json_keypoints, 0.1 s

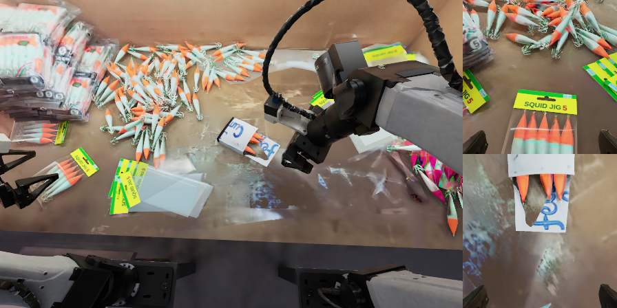R 286 -124 94, 14 26 -95, 87 -49 -1, 92. L 229 450 78, 67 -49 -56, -58 -81 2, 92. Camera 56 -1 549, 42 4 -91, 4 -100 -2
{"right": {"points": [269.7, -155.9, 208.9, 237.3, -96.9, 94.8, 335.4, -151.9, 94.0]}, "left": {"points": [148.5, 509.4, 144.7, 196.2, 404.7, 78.9, 261.4, 496.0, 76.7]}}

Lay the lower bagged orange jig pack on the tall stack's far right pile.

{"right": {"points": [269.6, -155.9, 209.0, 236.9, -96.7, 94.8, 335.7, -152.1, 94.0]}, "left": {"points": [148.5, 509.0, 141.9, 195.1, 403.8, 76.0, 261.0, 495.2, 73.0]}}
